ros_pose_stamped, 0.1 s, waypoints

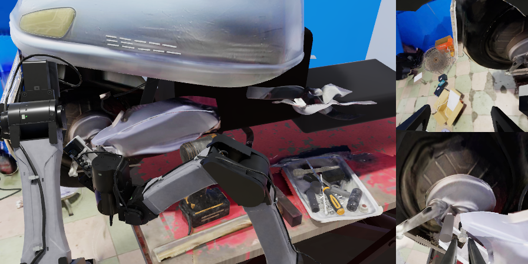R 281 210 246, 97 25 0, 21 -78 58, 15. L 153 323 403, 68 50 -53, 27 -85 -46, 79. Camera -580 11 884, 83 -4 -56, -5 -100 0
right_pose: {position: {x: 0.2809, y: 0.2104, z: 0.2459}, orientation: {x: 0.640, y: 0.302, z: 0.695, w: 0.129}}
right_gripper: {position: 0.0148}
left_pose: {position: {x: 0.1534, y: 0.3227, z: 0.4032}, orientation: {x: -0.874, y: -0.027, z: -0.399, w: 0.275}}
left_gripper: {position: 0.0793}

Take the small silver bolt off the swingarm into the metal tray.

right_pose: {position: {x: 0.2844, y: 0.2138, z: 0.2454}, orientation: {x: 0.640, y: 0.301, z: 0.695, w: 0.130}}
right_gripper: {position: 0.0142}
left_pose: {position: {x: 0.1542, y: 0.3227, z: 0.4039}, orientation: {x: -0.874, y: -0.027, z: -0.398, w: 0.276}}
left_gripper: {position: 0.0801}
